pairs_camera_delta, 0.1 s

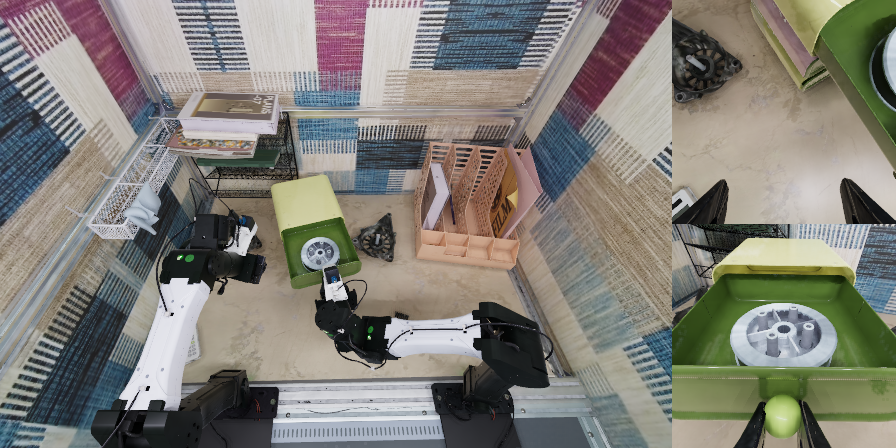R -20 152 766, -27 -57 78, 96 -23 16, 23. L -226 103 743, 14 13 98, 96 22 -16, 77. Camera 884, 0 -62 -79

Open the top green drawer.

R: position x=+5 y=+8 z=-6 rotation rx=-0.6 ry=-0.2 rz=-0.7 grip=-11 | L: position x=+0 y=+0 z=+0 rotation rx=-0.1 ry=-0.1 rz=+0.0 grip=-1
